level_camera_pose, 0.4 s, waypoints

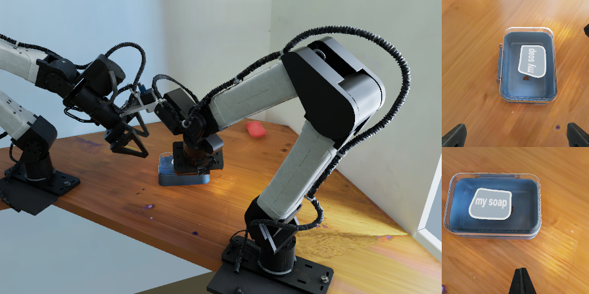R -57 497 759, -7 78 62, 99 0 11, 0. L -191 479 846, 67 74 9, 13 1 -99, 94. Camera 571, 0 50 86, 100 1 0
R486624440493578562599500511000 L452620461567574509513501401094

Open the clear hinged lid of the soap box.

R486624441496576565600499508000 L453619460569572507510500400094
